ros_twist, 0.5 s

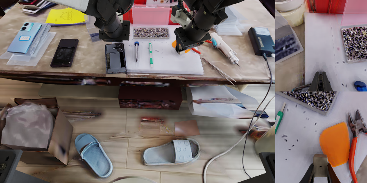R 387 -144 44, 35 17 -92, 43 -90 0, 23. L 453 80 38, 60 -7 -80, -9 -100 1, 8. Camera -86 4 417, 60 1 -80, 1 -100 0

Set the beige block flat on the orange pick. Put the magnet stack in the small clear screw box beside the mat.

right_twist: {linear: {x: 0.002, y: 0.001, z: 0.004}, angular: {x: 0.01, y: 0.00, z: 0.00}}
right_gripper: {position: 0.016}
left_twist: {linear: {x: 0.000, y: -0.002, z: 0.012}, angular: {x: -0.02, y: -0.01, z: 0.00}}
left_gripper: {position: 0.002}
